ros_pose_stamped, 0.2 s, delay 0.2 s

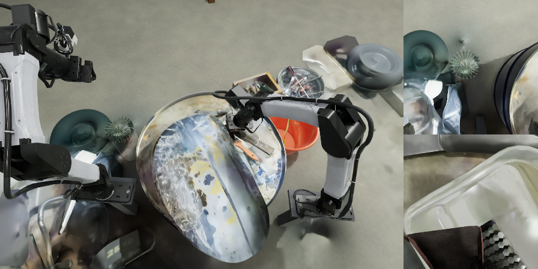R 288 -64 455, 18 21 -96, 25 -95 -17, 5. L 272 451 733, 48 2 -88, 2 -100 -2, 92. Camera -195 42 1253, 49 2 -87, 7 -100 2
right_pose: {position: {x: 0.2882, y: -0.0640, z: 0.4550}, orientation: {x: -0.983, y: -0.115, z: -0.101, w: 0.097}}
right_gripper: {position: 0.0051}
left_pose: {position: {x: 0.2720, y: 0.4506, z: 0.7333}, orientation: {x: -0.969, y: -0.007, z: -0.246, w: 0.010}}
left_gripper: {position: 0.0918}

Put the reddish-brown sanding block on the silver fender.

right_pose: {position: {x: 0.2972, y: -0.0625, z: 0.5206}, orientation: {x: -0.981, y: -0.111, z: -0.113, w: 0.112}}
right_gripper: {position: 0.0008}
left_pose: {position: {x: 0.2720, y: 0.4506, z: 0.7334}, orientation: {x: -0.969, y: -0.007, z: -0.246, w: 0.010}}
